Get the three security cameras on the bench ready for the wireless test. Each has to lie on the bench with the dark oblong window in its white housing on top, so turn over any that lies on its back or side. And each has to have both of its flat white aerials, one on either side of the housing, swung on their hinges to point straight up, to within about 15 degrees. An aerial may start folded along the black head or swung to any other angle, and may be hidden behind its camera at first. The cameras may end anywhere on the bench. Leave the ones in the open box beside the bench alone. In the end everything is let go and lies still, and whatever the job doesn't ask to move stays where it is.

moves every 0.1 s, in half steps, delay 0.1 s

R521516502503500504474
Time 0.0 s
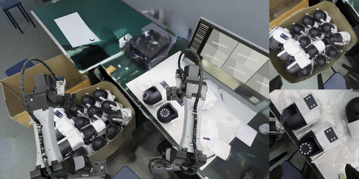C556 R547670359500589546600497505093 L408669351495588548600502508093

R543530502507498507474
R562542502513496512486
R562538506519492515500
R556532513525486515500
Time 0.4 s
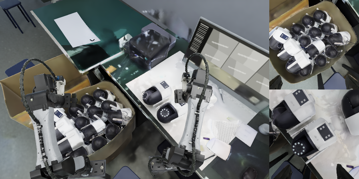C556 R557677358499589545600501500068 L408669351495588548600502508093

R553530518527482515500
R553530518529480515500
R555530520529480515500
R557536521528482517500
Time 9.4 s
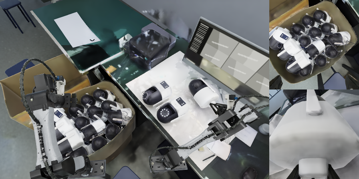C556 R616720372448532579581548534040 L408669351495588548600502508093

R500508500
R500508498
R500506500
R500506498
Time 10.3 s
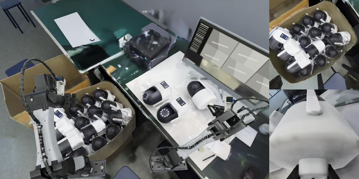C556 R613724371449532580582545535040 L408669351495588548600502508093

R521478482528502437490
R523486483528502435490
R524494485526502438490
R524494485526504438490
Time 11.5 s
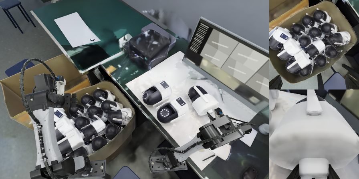C556 R612724360478532592589468533040 L408669351495588548600502508093

R537468491524504428490
R536468489524504426490
R536468489524504426490
R535468489522504424490
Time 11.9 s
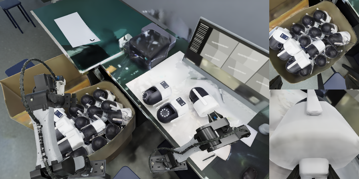C556 R612724357487529595578443527040 L408669351495588548600502508093

R535466489522504424490
R534466487521506422490
R534468485521506422490
R533472483521506420490
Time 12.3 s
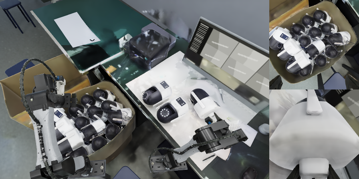C556 R612724354494523597561424521040 L408669351495588548600502508093

R534474485520506418490
R531482484520506418490
R527494482519506423490
R524502479520506425490
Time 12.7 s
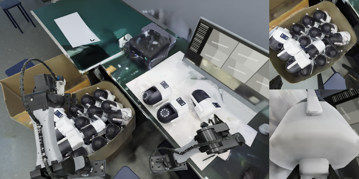C556 R612723351499514599536408513040 L408669351495588548600502508093

R524498479518508425490
R527488484514510436490
R524482487510512449490
R524482487507514462490
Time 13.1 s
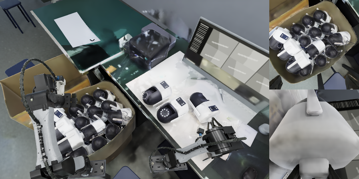C556 R611726348498506600514401506040 L408669351495588548600502508093

R521492484503516473490
R523500483502518481490
R525504483501520485490
R527506484499522486490
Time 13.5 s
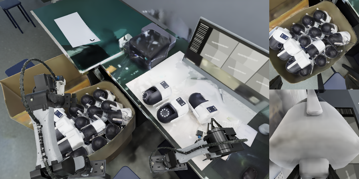C556 R609724346496503600504400503040 L408669351495588548600502508093

R530506488500522490490
R533506491498522490490
R536504495498522490490
R536506497498524492490
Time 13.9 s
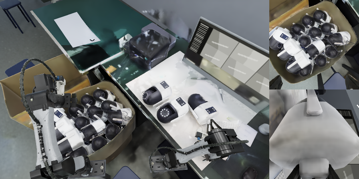C556 R607724345495502600502400502040 L408669351495588548600502508093

R538506496499524494490
R538506496499524494490
R538506498497524495490
R536500499497522495490
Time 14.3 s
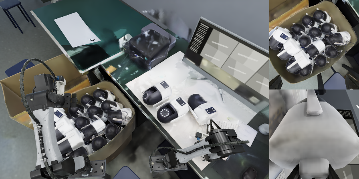C556 R607725344495502600501400502040 L408669351495588548600502508093

R533500500497520495490
R528498498499516496490
R522498500499512496490
R514498499500508498490
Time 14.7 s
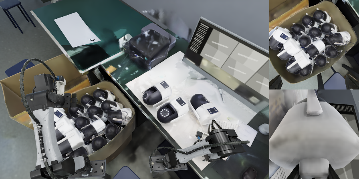C556 R611725344502502600499400502040 L408669351495588548600502508093

R508502500
hold
hold
hold
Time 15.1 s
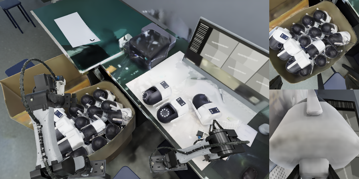C556 R612725344506503600499400503040 L408669351495588548600502508093

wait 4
R496504499
R494510499
R493512497
R493508497
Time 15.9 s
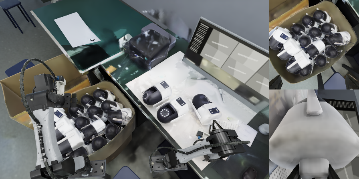C556 R612726344506503600499400503040 L408669351495588548600502508093

R493502497
R493502497
R493502497
R493502497
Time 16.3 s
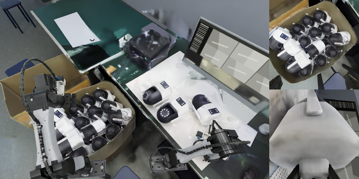C556 R612726344506503600499400503040 L408669351495588548600502508093

R494502499
R494502499
R494502499
R494502499
R496502499
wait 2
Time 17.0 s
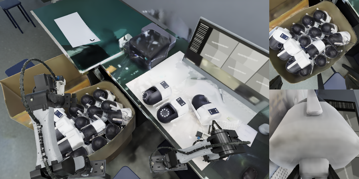C556 R612726344505503600499400503040 L408669351495588548600502508093

hold
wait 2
R500502500500500500528
R500502500500500500528
R500502500500502500526
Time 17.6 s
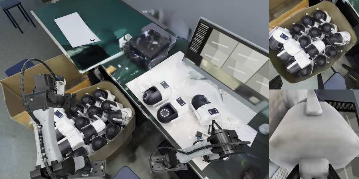C556 R611726344505502600499400503041 L408669351495588548600502508093

R504506499
R504506499499504504500
R504508499499504506500
R504508499499504506500
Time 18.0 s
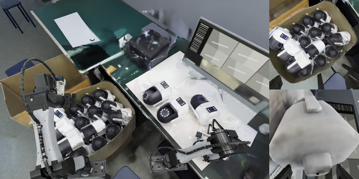C556 R611726344504502600496400502067 L408669351495588548600502508093

R503506473499504506500
R500502449
R500500451
R527464480498498498500
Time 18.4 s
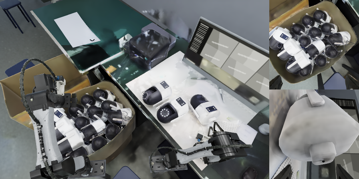C556 R612728338508503600501400503067 L408669351495588548600502508093

R555430507495494497500
R550432515495494495500
R523460512
R492504510498496511500
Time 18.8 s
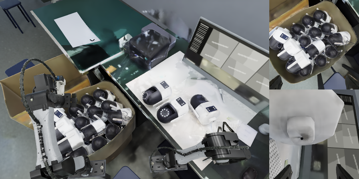C556 R621718337509504600496400504067 L408669351495588548600502508093

R487512509498496511500
R491504508
R495502507
R497496507
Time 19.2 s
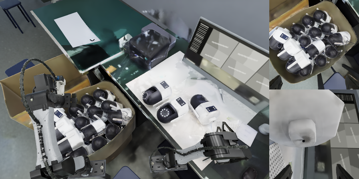C556 R620720337508505600503400505067 L408669351495588548600502508093

R501492504
R502490502501500494500
R504490499501500494500
R504490499
